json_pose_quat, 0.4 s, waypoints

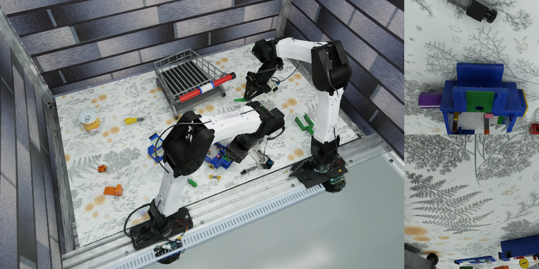R 342 -175 91, -6 55 -83, -100 -2 6, 12. L 125 -14 98, 30 12 -95, -49 87 -4, 65. Camera -344 303 955, 55 -22 -81, -38 -92 0
{"right": {"position": [0.342, -0.175, 0.091], "rotation": [0.181, -0.678, 0.676, 0.224], "gripper": 0.012}, "left": {"position": [0.125, -0.014, 0.098], "rotation": [0.161, -0.254, 0.953, 0.020], "gripper": 0.065}}

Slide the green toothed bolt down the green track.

{"right": {"gripper": 0.007}, "left": {"position": [0.123, -0.006, 0.093], "rotation": [0.161, -0.252, 0.953, 0.045], "gripper": 0.066}}
